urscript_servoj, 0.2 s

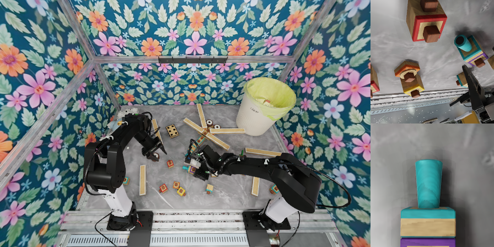R joints 49 98 51 -14 -11 -20, 227 -1 32, 15 46 -87, 95 -31 -1, 58. L joints -6 105 81 -82 35 -30, 267 183 133, -29 -53 -80, 54 -78 32, 50. Camera -46 62 799, 62 0 -78, 0 -100 0
servoj([0.8488, 1.7143, 0.8871, -0.2437, -0.1898, -0.3566]) # right
rq_move(93) # right
servoj([-0.1053, 1.8346, 1.4183, -1.4328, 0.6109, -0.5237]) # left
rq_move(113) # left

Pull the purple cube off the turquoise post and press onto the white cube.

servoj([0.8574, 1.7434, 0.8946, -0.2416, -0.1700, -0.3374]) # right
rq_move(111) # left
